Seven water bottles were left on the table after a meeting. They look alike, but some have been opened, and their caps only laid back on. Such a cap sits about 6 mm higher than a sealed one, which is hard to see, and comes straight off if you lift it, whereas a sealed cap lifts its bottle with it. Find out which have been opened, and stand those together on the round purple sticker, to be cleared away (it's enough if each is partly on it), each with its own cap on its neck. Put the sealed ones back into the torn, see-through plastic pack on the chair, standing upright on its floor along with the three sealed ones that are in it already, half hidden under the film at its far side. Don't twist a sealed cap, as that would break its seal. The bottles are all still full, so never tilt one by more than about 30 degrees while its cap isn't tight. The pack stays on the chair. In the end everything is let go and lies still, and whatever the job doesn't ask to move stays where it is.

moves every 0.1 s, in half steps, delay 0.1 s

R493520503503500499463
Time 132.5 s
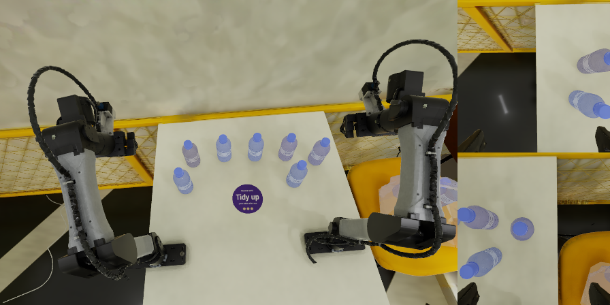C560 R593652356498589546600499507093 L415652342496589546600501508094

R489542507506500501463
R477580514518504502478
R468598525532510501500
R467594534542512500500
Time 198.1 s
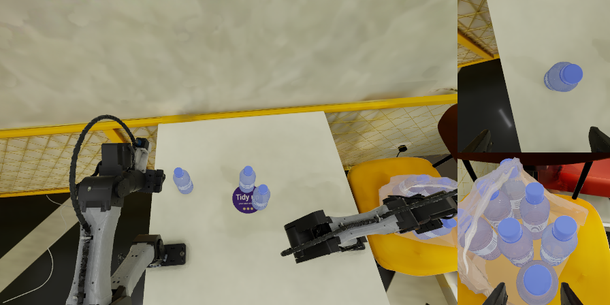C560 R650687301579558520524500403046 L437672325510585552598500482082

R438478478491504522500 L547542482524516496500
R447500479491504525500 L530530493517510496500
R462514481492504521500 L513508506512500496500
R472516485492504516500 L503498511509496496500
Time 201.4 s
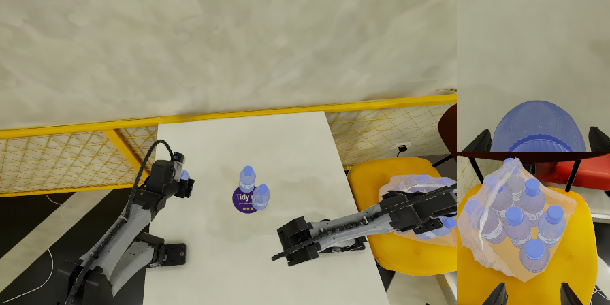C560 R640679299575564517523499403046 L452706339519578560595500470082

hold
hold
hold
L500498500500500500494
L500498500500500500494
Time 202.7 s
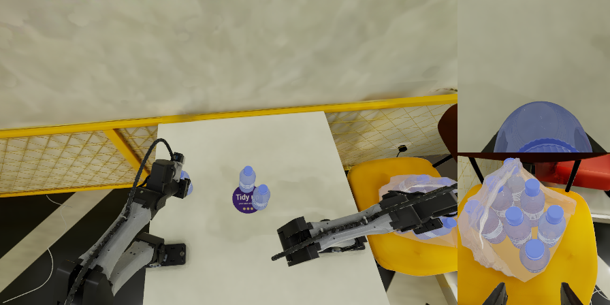C560 R640679299575564517523499403046 L451706337517581557596501471058

L613392478512548496494
L642400468513558494504
L661434454511564493500
L665462450508564495500
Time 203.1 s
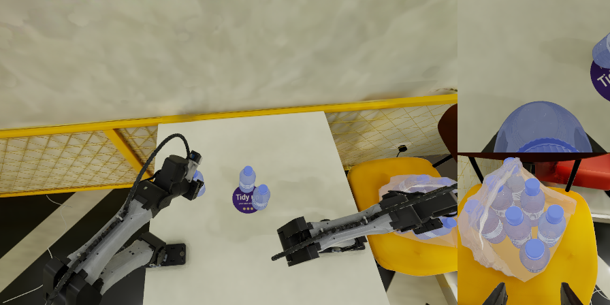C560 R640680299575565517523499403046 L469694332532580550584501446058

L657488456507556493500
L652496467509548489500
L633494486516536482500
L617490497518526478500
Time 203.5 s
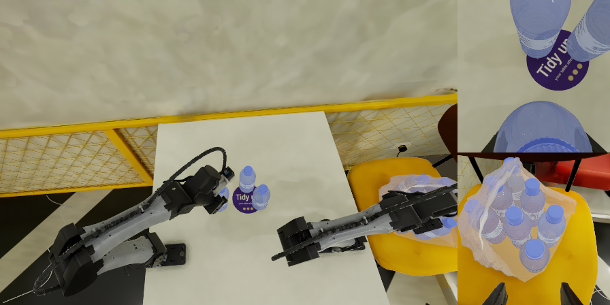C560 R640680299575565517523499403046 L489701320541585532562500421058

L589488513518516476500
L565498517516508477500
L543504518514504481500
L532506513512502484500
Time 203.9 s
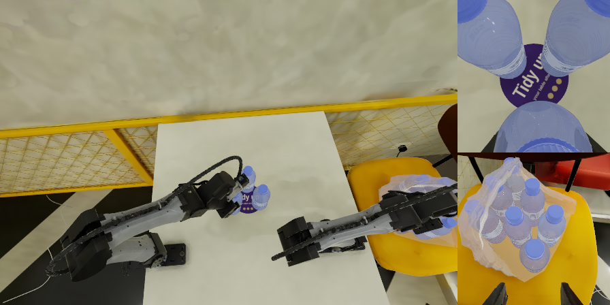C560 R640680299575565517523499403046 L499705318547583530554500416058

L528496515511502486500
L523502512510502487500
L518500509508502491500
L515500507506502494500
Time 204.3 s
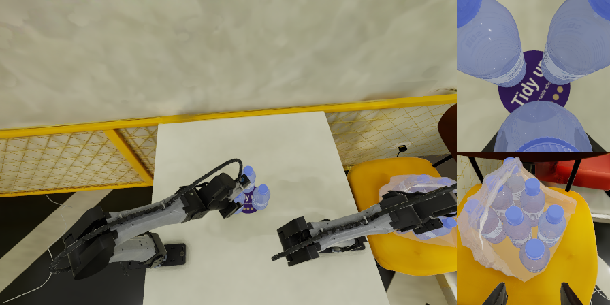C560 R640680299575565517523499403046 L502706319551580532554500416058

L510500504
L508500503
L506500501
L506500501
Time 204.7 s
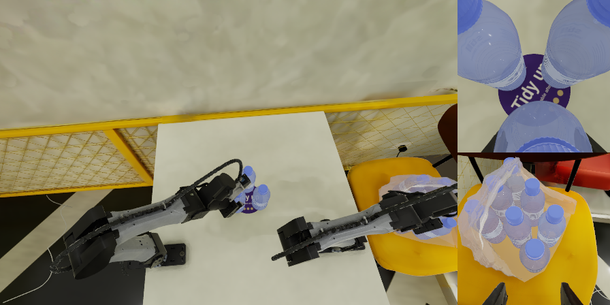C560 R640680299575565517523499403046 L502706320552579533554500416058

L506500501
L504500500
hold
hold
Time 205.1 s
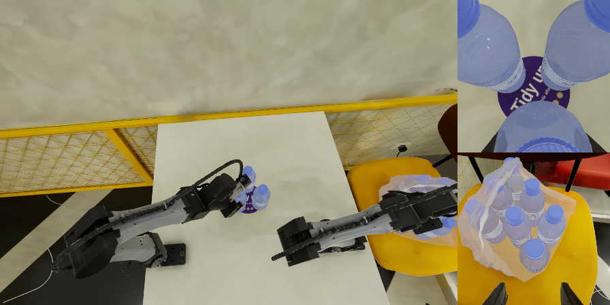C560 R640680299575565517523499403046 L503707320553578534554500416058

hold
hold
L500498500500500500520
L500498500500500500520
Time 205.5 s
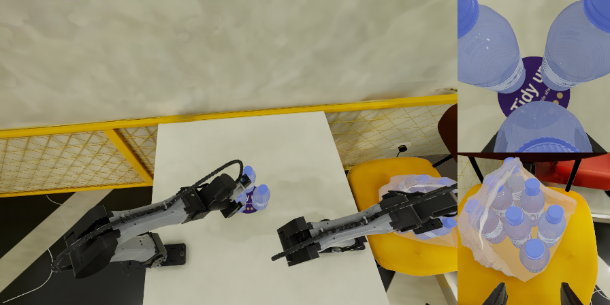C560 R640680299575565517523499403046 L503707320553578534554500416061

L490486494500500500514
L476474485
L452440470
L432412458
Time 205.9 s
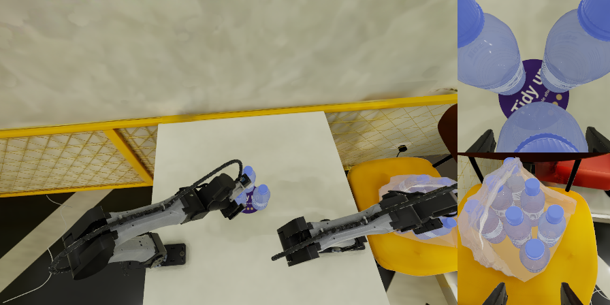C560 R640680299575565517523499403046 L503704320554577535554500416077

L422388451
L422378451496500507500
L427398455493500512500
L429424456490500515500
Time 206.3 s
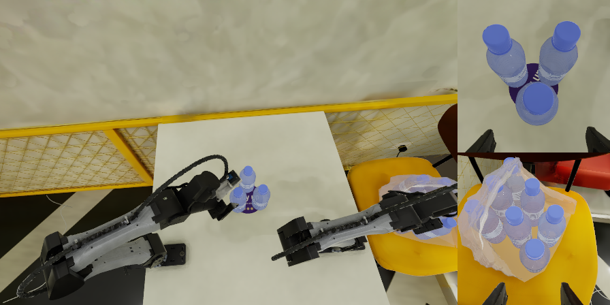C560 R640680299575565517523499403046 L495684315558572537554500416077

L437458461488500519500
L447476467489500517500
L461490476492500514500
L471496482494498510500
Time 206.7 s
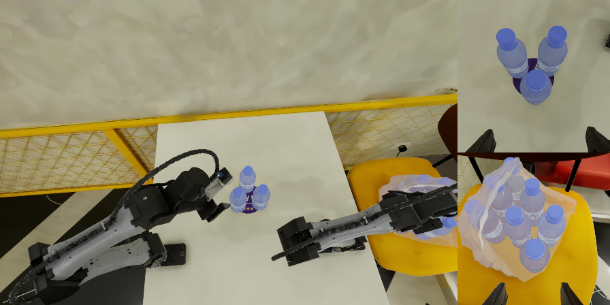C560 R640680299575565517523499403046 L489675311556575536553500416077

L478496486496498507500
L482492491
L484490495
L486488496
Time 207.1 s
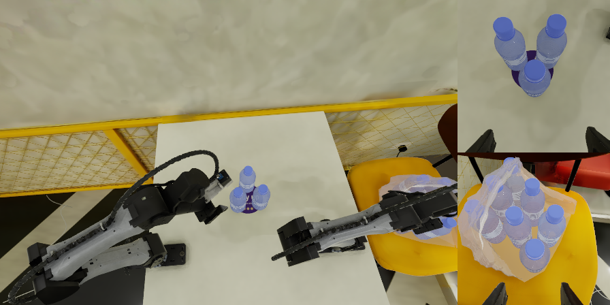C560 R640680299575565517523499403046 L488676310553578534553500415077

L490488496
L492494497
L496500500
hold
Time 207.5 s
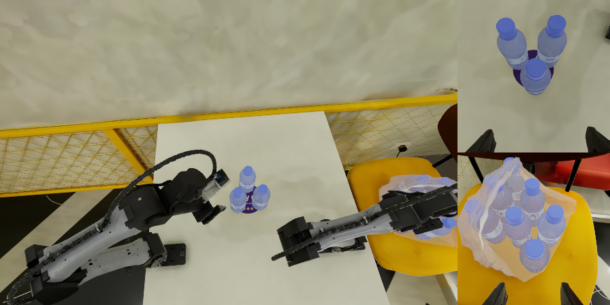C560 R640680299575565517523499403046 L486674309553578534553501415077

hold
hold
hold
hold
